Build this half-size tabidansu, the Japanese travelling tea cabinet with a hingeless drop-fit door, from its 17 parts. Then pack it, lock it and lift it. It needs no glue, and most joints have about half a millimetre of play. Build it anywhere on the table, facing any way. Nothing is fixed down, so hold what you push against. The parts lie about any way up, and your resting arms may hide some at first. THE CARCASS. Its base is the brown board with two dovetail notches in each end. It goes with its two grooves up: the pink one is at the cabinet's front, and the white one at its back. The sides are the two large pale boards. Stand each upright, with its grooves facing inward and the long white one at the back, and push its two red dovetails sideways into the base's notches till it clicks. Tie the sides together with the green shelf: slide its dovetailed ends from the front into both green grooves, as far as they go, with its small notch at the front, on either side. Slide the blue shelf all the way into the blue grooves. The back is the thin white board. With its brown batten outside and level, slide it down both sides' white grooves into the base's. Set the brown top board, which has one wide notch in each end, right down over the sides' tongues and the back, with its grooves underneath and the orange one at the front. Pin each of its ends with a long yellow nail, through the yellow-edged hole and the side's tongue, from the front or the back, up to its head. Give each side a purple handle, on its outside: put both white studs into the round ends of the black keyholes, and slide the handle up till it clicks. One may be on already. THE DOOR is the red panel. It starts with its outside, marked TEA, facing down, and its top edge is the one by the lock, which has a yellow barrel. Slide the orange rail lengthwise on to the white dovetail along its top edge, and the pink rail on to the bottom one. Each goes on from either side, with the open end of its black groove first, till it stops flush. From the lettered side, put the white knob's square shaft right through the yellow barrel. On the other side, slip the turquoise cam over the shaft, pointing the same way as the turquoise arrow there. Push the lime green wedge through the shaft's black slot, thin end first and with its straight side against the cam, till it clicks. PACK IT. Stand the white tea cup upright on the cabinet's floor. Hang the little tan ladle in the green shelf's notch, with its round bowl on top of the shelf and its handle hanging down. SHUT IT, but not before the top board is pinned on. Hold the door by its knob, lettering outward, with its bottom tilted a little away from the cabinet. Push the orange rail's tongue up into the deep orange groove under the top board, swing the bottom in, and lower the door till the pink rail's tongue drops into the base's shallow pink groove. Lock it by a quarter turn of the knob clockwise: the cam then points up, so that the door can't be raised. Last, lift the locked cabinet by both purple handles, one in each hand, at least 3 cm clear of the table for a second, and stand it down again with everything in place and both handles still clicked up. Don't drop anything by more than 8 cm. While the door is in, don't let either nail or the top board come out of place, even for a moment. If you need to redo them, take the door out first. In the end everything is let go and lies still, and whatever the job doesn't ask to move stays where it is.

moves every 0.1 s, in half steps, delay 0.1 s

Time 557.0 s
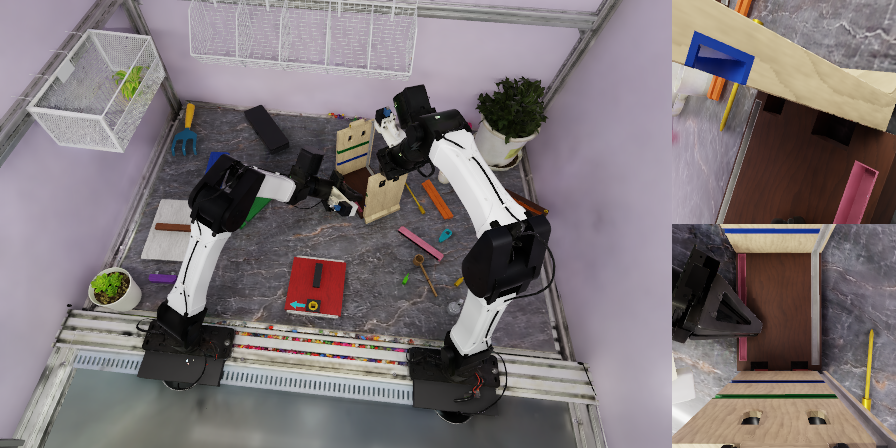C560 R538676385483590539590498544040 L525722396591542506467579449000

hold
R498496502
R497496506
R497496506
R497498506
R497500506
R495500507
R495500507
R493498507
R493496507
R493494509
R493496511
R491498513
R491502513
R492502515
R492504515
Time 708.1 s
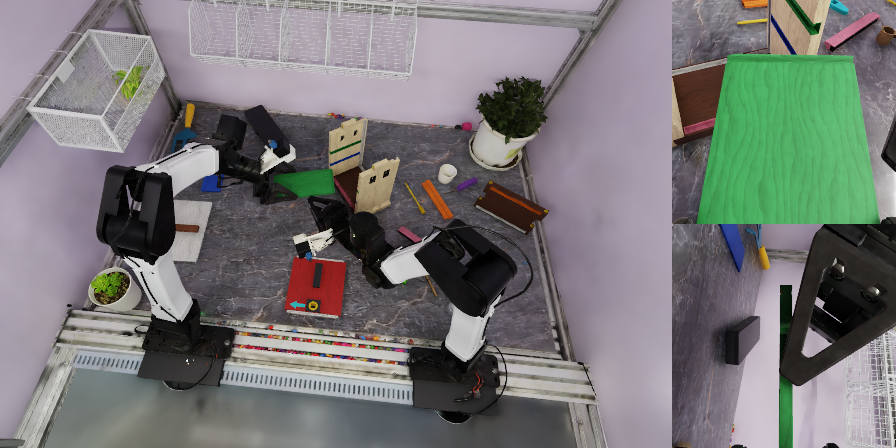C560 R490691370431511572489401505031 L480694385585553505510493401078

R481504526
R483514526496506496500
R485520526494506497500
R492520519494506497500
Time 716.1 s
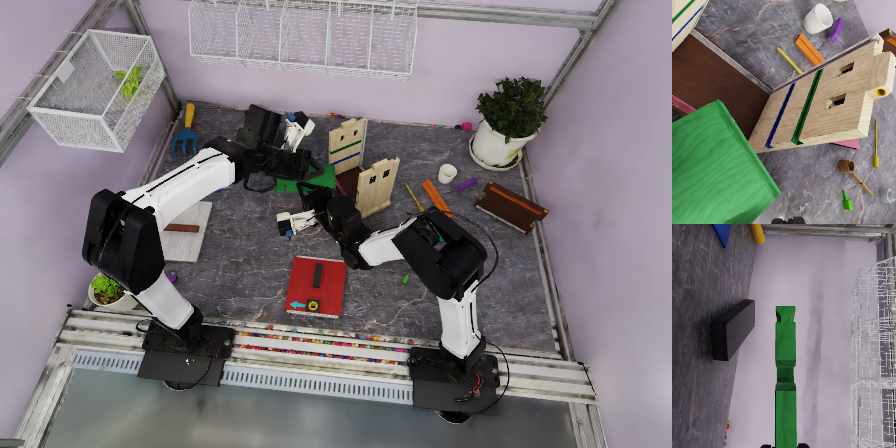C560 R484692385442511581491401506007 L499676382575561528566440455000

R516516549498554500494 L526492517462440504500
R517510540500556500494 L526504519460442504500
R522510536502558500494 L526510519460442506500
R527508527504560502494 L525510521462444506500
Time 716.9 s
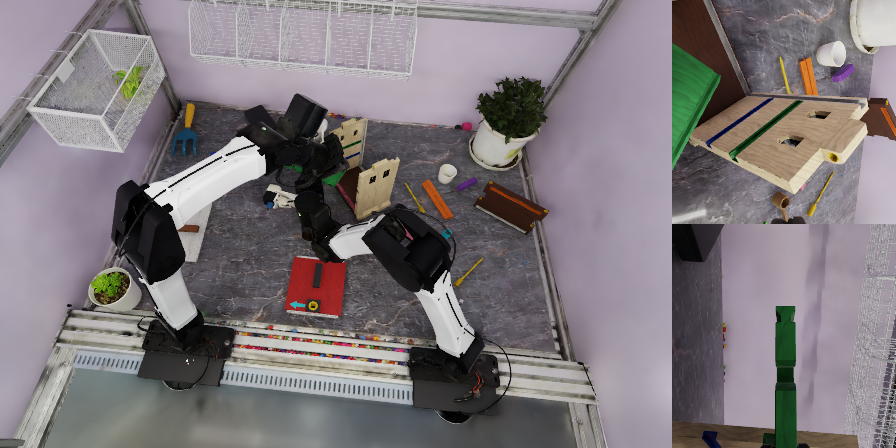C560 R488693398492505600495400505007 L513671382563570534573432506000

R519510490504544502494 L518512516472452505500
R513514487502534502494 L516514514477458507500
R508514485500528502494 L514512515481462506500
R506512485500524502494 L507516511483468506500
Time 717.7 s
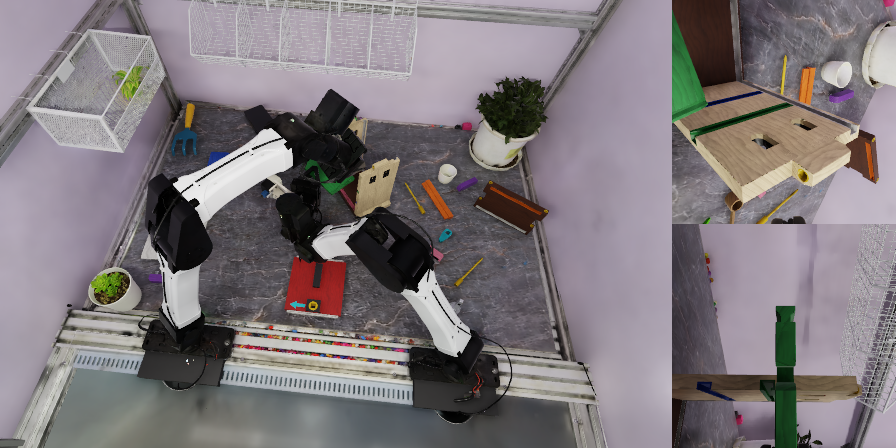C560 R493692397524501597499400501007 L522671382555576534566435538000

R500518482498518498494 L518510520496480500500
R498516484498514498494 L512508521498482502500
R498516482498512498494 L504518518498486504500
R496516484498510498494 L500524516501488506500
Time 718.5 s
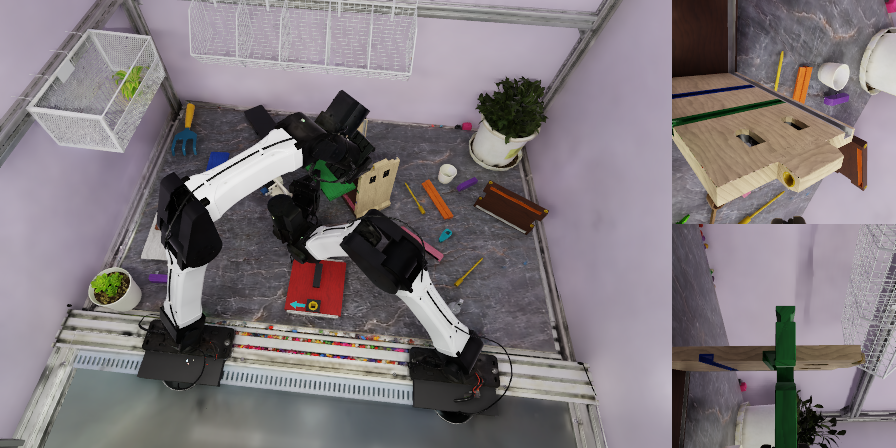C560 R495693395538500593501400499007 L525672383555576534562436545000

R493520489498506498494 L496526517503492508500
R499520494 L498524516503492508500
R502516498 L496524517503492508500
R500514498 L496524517503492508500
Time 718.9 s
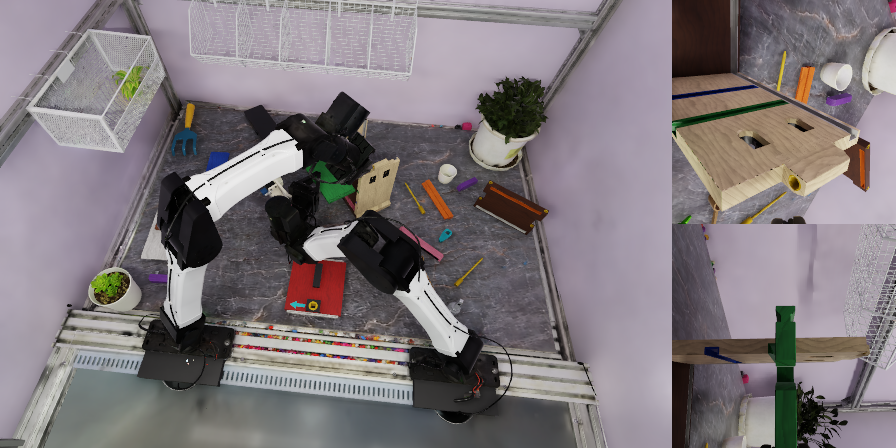C560 R495694394541500591502400499007 L525673383554577534562436545000

R500514498 L497520512501492506500
R498514498 L497514508500494504500
R498514498 L498504504
R498514498
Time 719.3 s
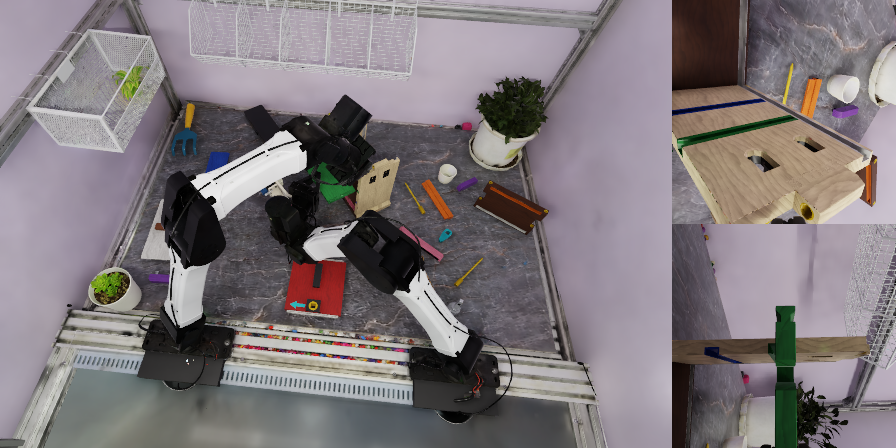C560 R495694394541500591502400499007 L525676384551578536562438547000

R498512498
R500510498
R500504498
hold
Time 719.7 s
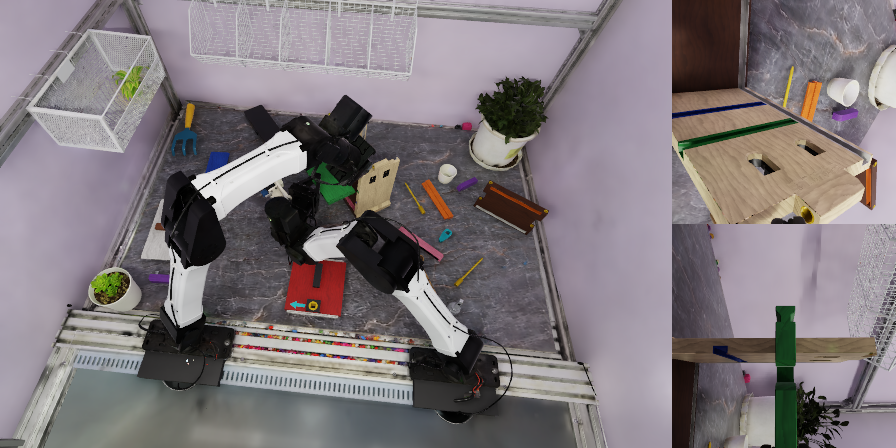C560 R495696394541500591501400500007 L525676385550578537562438547000

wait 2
R504500500500502498494
R508500499500504498494
R508500501
R508500501
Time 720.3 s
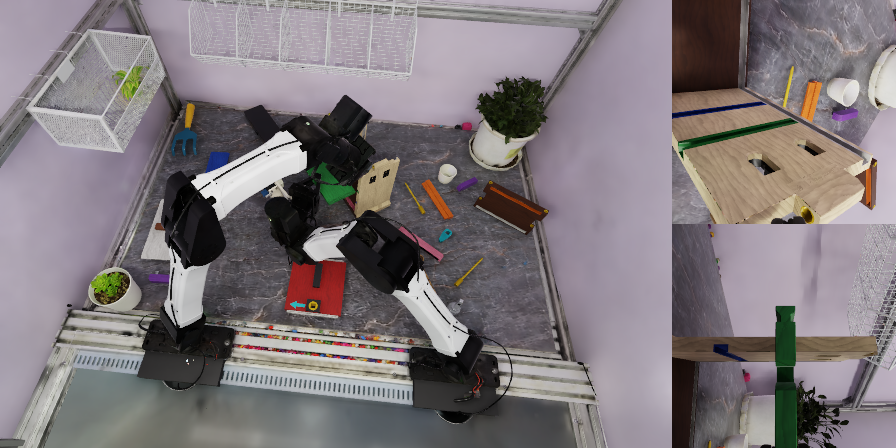C560 R495696394541500591501400500007 L525676385550578537562438547000

R508500503
R508500503
R508500503
R506500501
R504500502
R504500502
R504500502
R504500502
R504498502
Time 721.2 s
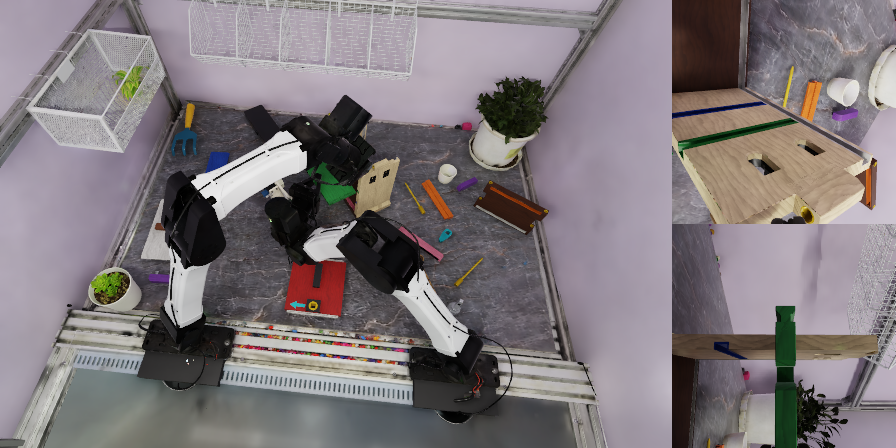C560 R496696394541500591500400500007 L525676385550578537562438547000

R502498502
hold
hold
hold
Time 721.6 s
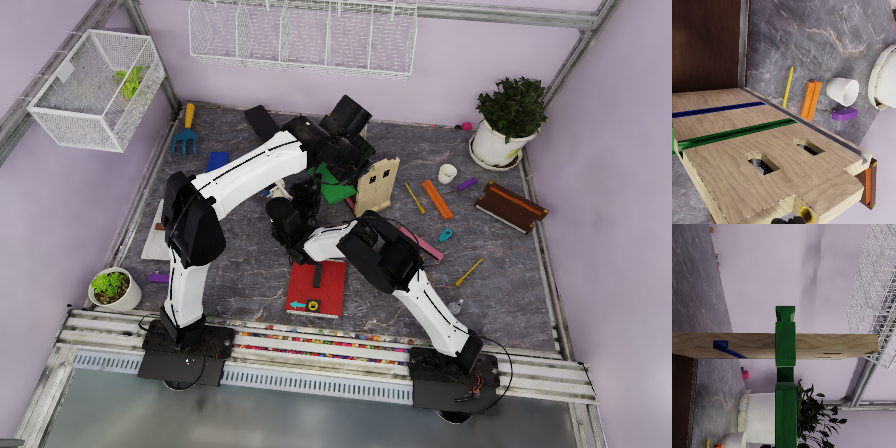C560 R496696394542500591499400500007 L525676385551578537562438547000

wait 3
R502500500
hold
R504500502
R504498502
R504498502
R504498502
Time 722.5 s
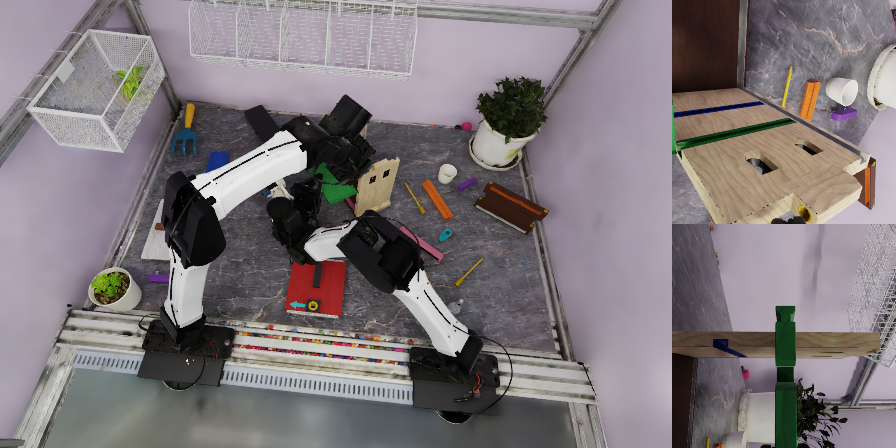C560 R497696394542500591499400500007 L525676385551578537562437547000

R502494502
R502494502
R502494502
R502494502
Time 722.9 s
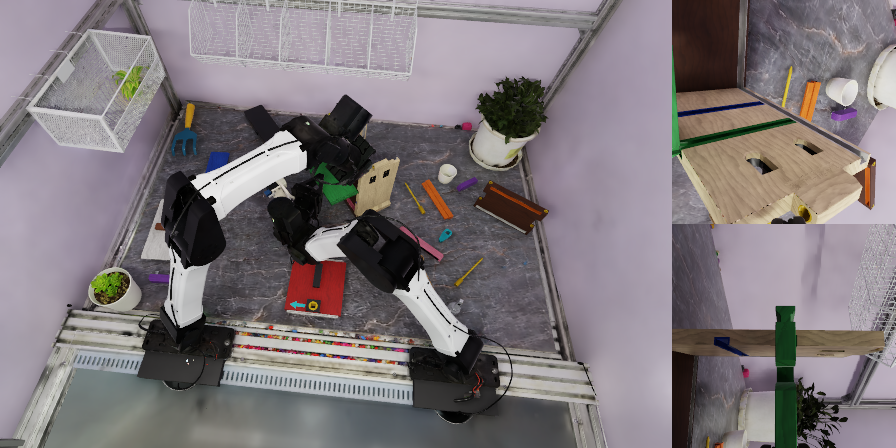C560 R497697394542500591499400500007 L525676385551578537562437547000

R502496504
R502496504
R502494504
R503494506
R503492506
R503490506
R505492506
R507494505
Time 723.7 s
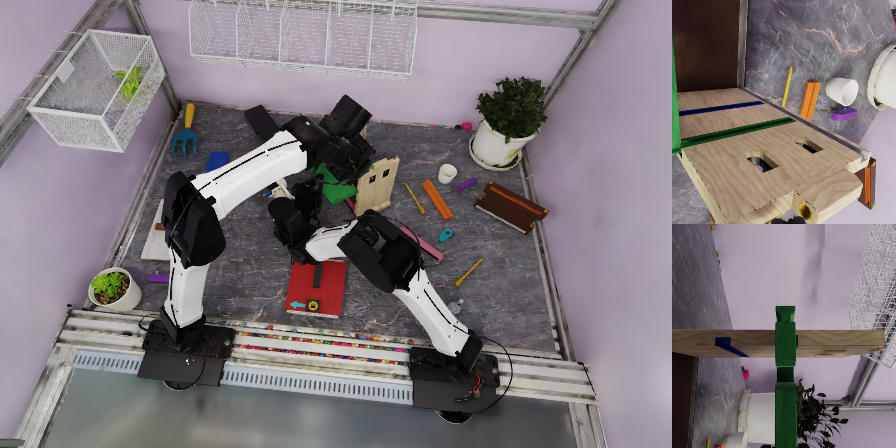C560 R497697395542500591499400500007 L525676385551578537562437547000

R511494505
R513496505
R511494507
R500500500500500500494
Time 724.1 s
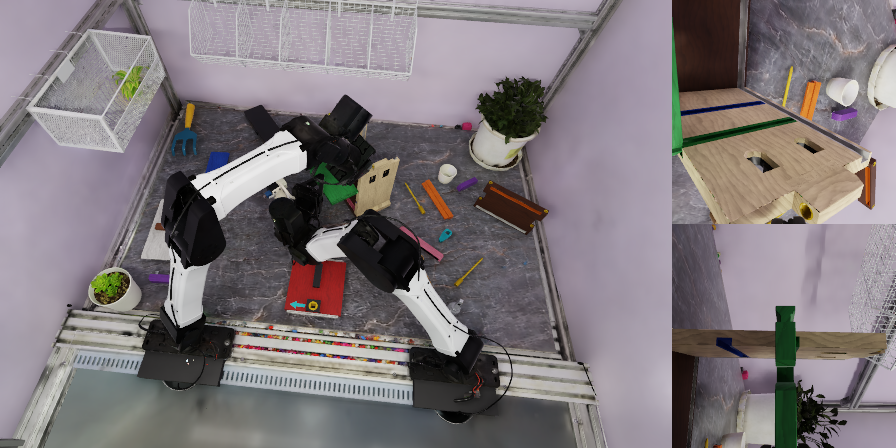C560 R497697395541500591498400501007 L525676385551578537562437547000

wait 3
R496498498
R492496497500502502494
R489492495502504504494
R485490496502504504494
R490490497
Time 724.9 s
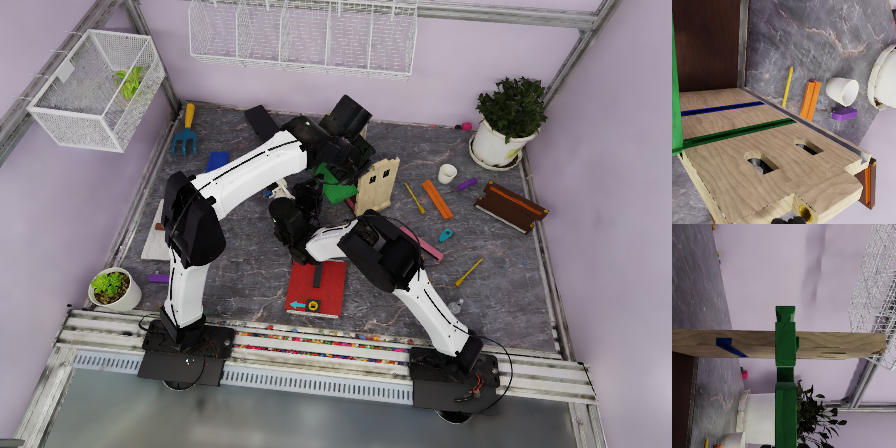C560 R497697395542500591498400501007 L525676385551578537562437547000

R496494498
R498498498
R498498500
R498498500
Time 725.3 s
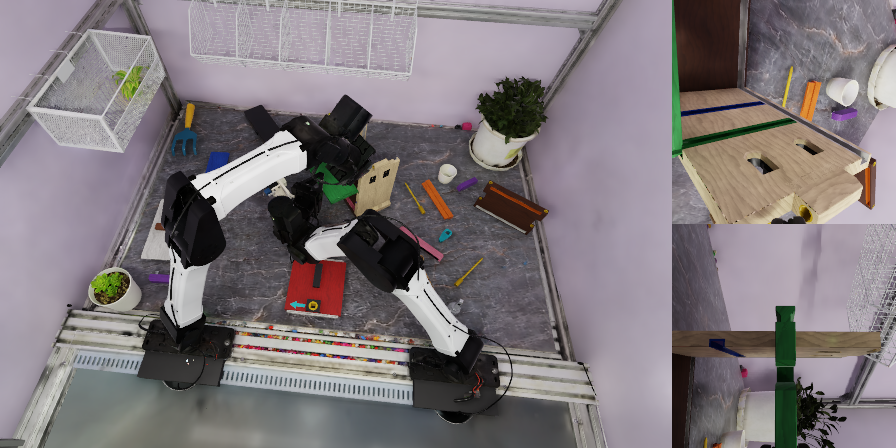C560 R497696395543500590499400500007 L525676385551578537562437547000

R498500500
R496498498
R496498498
R496498498
R496498498
R496498498
R496500498
R496498498
R496498498
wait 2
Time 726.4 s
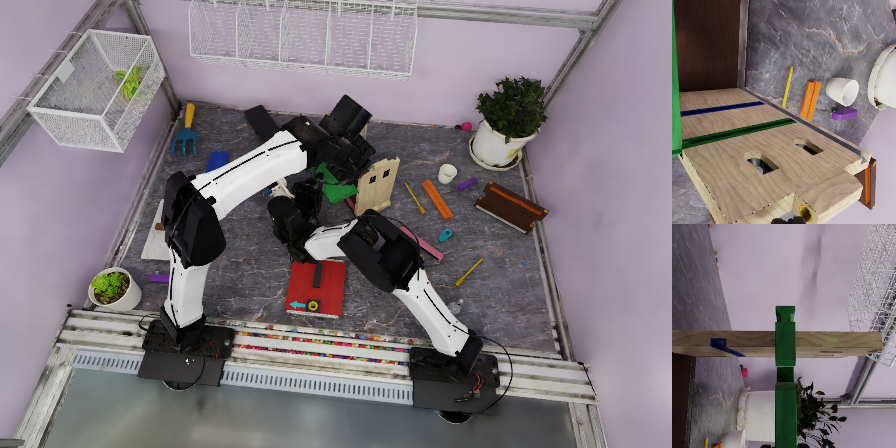C560 R497696395543500590499400500007 L525676385551578537562437547000

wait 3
R502500500
R504498500
R504500500
R504500500
R504502500
R504504500
R504502502
R502500502
R504498502
R506498503
R506500503
R509500505
R508500503
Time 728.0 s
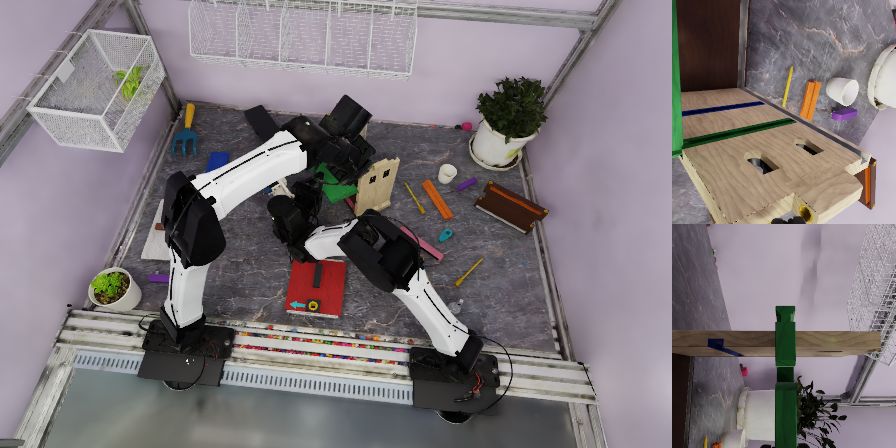C560 R497696395543500590499400500007 L525676385551578537562437547000

R508500501
R506500501
R506500501
R504500502
R504500502
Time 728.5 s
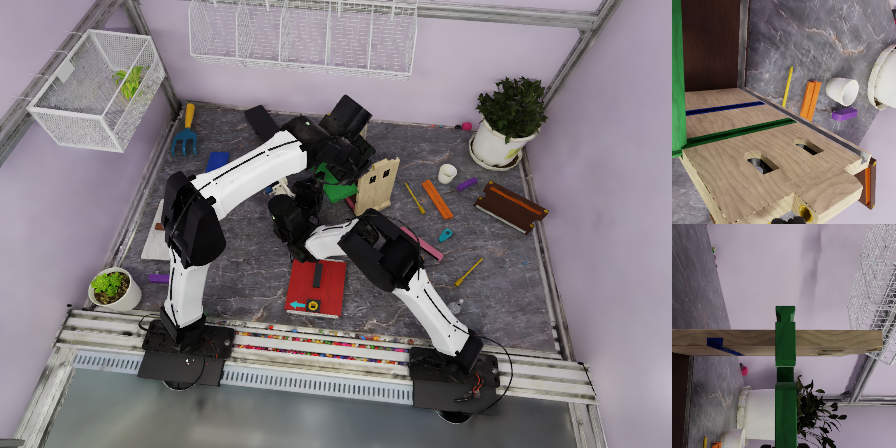C560 R498696395544500590499400500007 L525676385551578537562437547000

hold
hold
hold
hold
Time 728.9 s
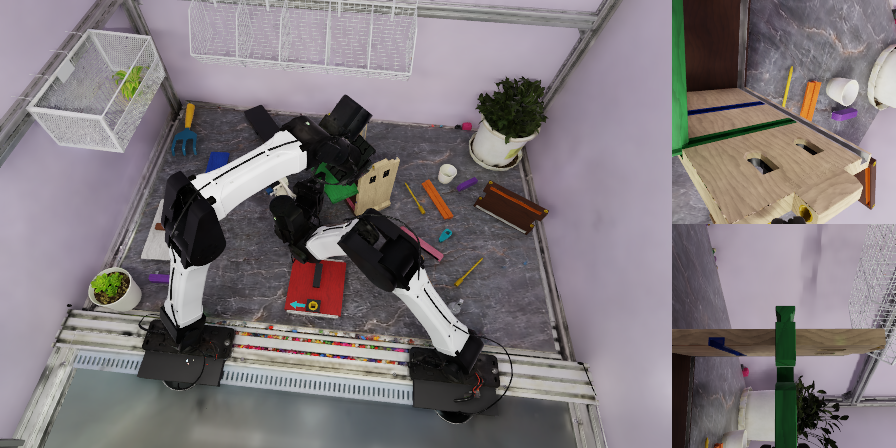C560 R498696395543500590500400500007 L525676385551578537562437547000

R502498500
hold
hold
hold
hold
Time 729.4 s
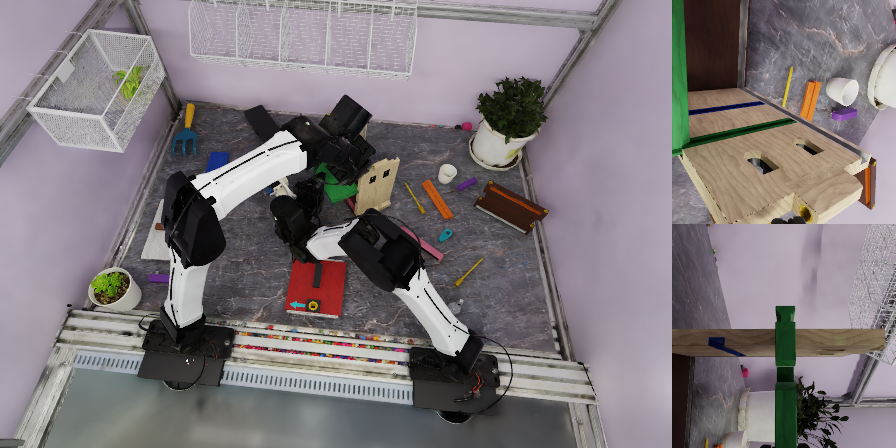C560 R498696395543500590500400500007 L525676385551578537562437547000

hold
R502498500500500500509
hold
hold
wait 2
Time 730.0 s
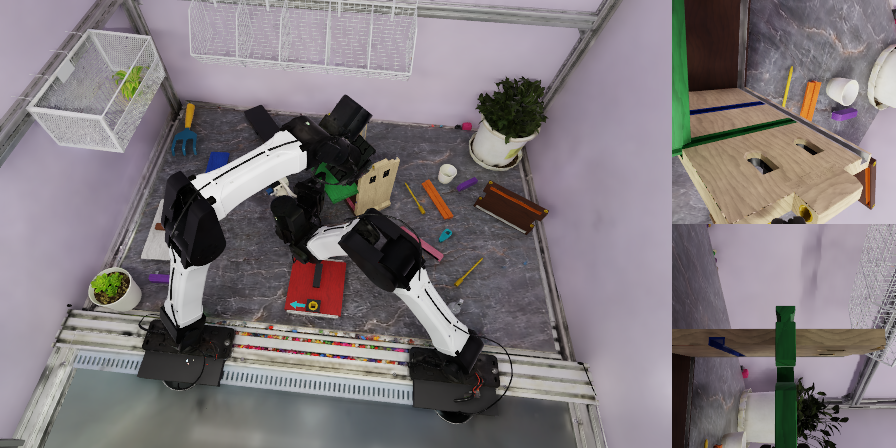C560 R498696395542500591500400500008 L525676385551578537562438547000

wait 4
L500506500
L500512500
L500518498
L500524498
L500520498
L502508500
hold
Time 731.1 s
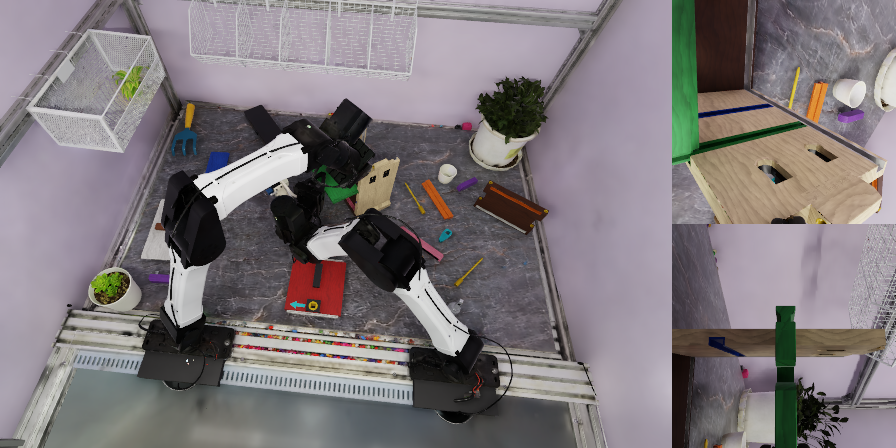C560 R498696395542500591500400500008 L525678384550579536563438548000

hold
hold
hold
L500504498
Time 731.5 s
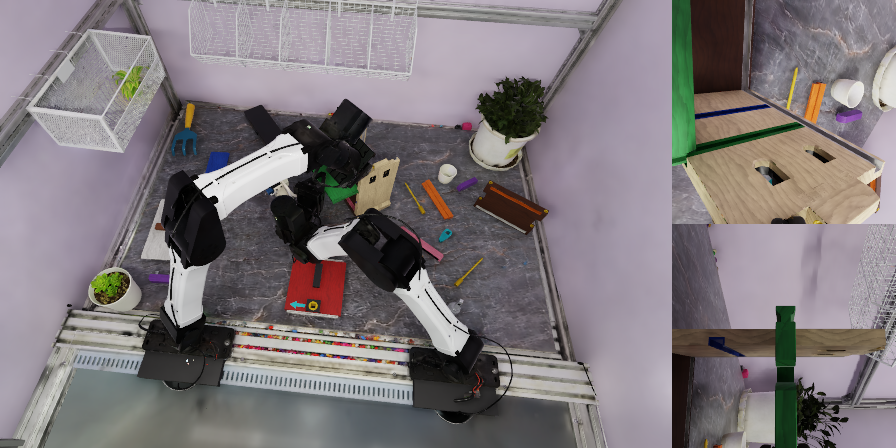C560 R498696395542500591500400500008 L525678385551578537562438547000

L498504496
L495504494
L495504494
L495504494
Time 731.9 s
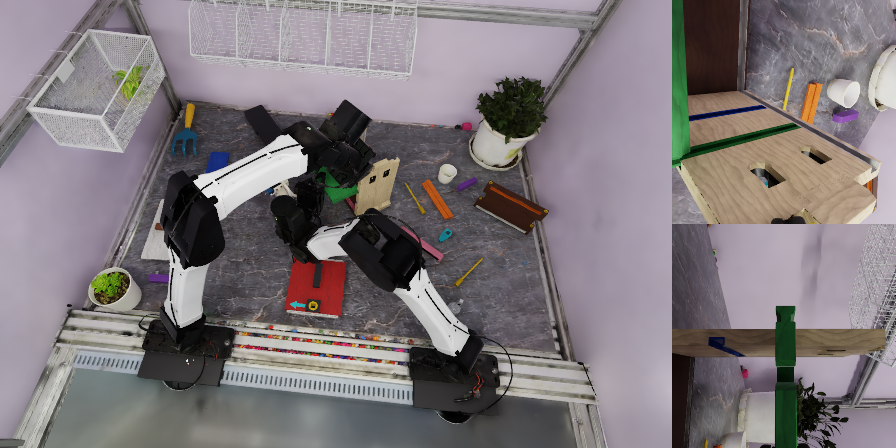C560 R498696395542500591500400500008 L526678385551577537562436547000

L496502496
L496504496
R504498504 L496502496
R511498505 L496504496
R515498506 L496502496
R515498506 L496502496
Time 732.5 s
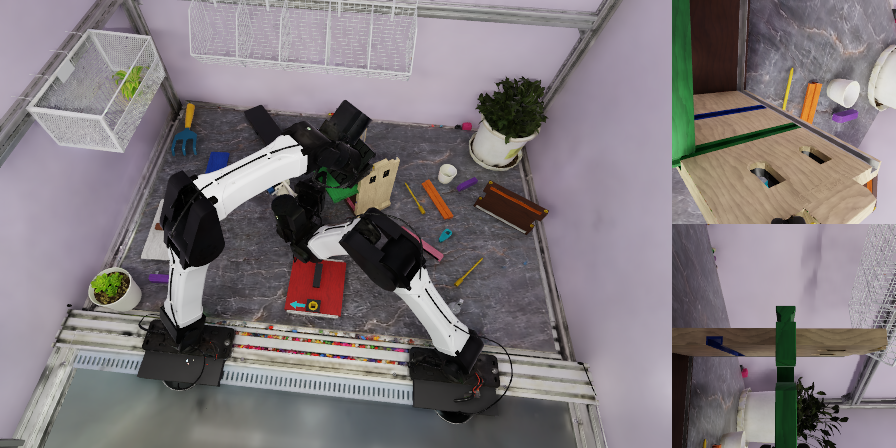C560 R499696396543500590500400500008 L526678385551577537562436546000

R513500509 L496502496
R513500509 L496502496
R515500508 L496502496
R515500508 L498502498
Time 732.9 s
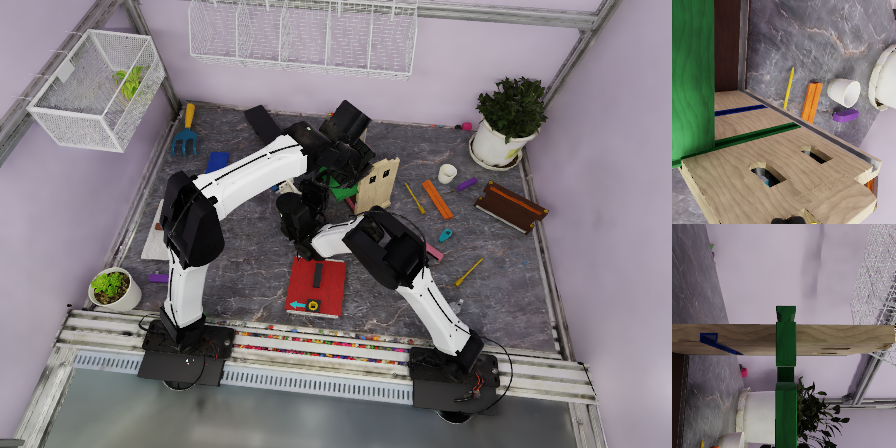C560 R502696397543500590500400500008 L525678385551577537562437547000

R515500508
R513500507
R513500509
R513500509
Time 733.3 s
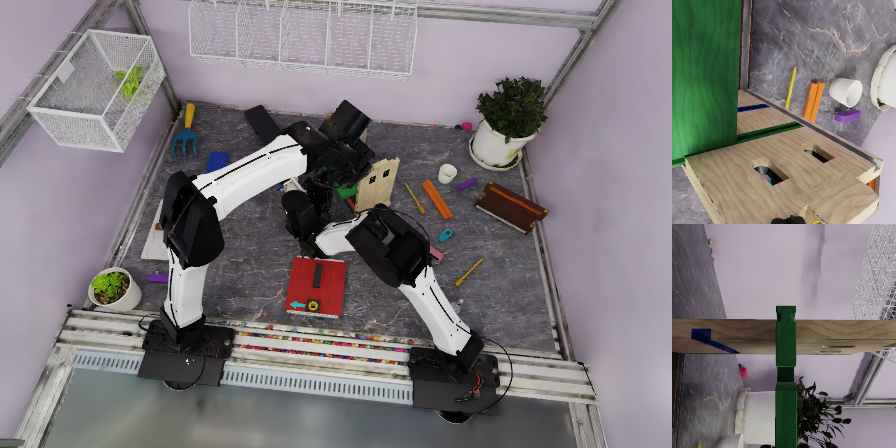C560 R505696399543500590500400500008 L525678384551578537562437547000

R513500509
R513500507
R513500507
R513500509
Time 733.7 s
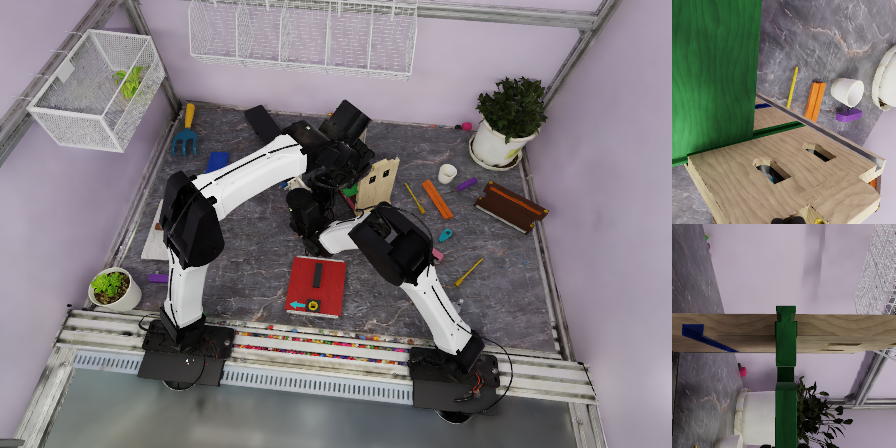C560 R507696400543500590500400500008 L525678384551578537562437547000

R511500505
R506500503
hold
hold
